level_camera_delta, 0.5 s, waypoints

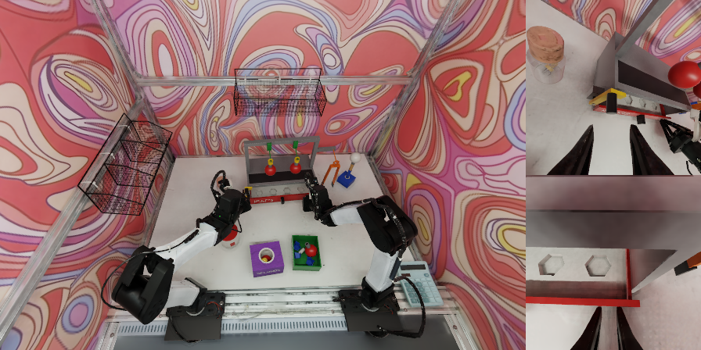R 213 856 572, -11 63 77, 99 2 12, 15. L -86 734 494, 21 50 84, 85 -51 9, 40. Camera 891, 0 77 64, 100 1 0

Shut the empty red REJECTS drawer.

R503497518512501498493 L500500500500500500501
